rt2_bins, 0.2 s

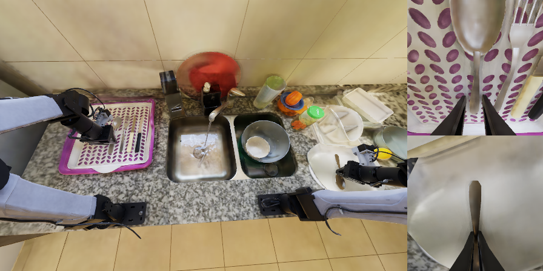R 102 -590 19, 22 -10 -97, -42 -91 -1, 8. L 282 397 25, -1 -1 -100, 3 -100 1, 29. Camera 49 12 562, 42 -5 -91, -5 -100 3

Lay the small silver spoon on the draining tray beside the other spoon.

0 128 129 146 128 127 127 255 127 126 143 127 128 127 174
